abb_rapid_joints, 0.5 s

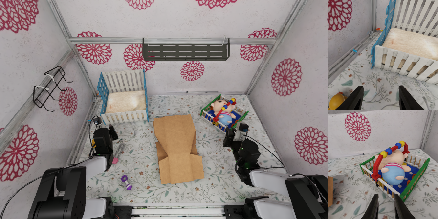R joints 8 77 12 55 11 6, 351 -284 139, 98 -4 -17, -6 -100 -7, 25. L joints 3 83 24 36 -17 -12, 379 372 123, 87 34 -36, 39 -92 8, 51. Camera -57 52 803, 64 1 -77, -1 -100 -1
T_ROB_R: MoveAbsJ [8.2,77.3,11.6,54.8,10.8,6.0], vmax, fine, tool0;
T_ROB_R: g_MoveTo 25.2;
T_ROB_L: MoveAbsJ [3.3,82.7,23.9,36.1,-16.9,-12.2], vmax, fine, tool0;
T_ROB_L: g_MoveTo 51.1;

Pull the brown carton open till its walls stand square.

T_ROB_R: MoveAbsJ [10.5,68.2,21.0,16.1,-1.7,21.1], vmax, fine, tool0;
T_ROB_R: g_MoveTo 0.0;
T_ROB_L: MoveAbsJ [0.0,76.6,27.8,18.1,0.4,-28.1], vmax, fine, tool0;
T_ROB_L: g_MoveTo 50.4;
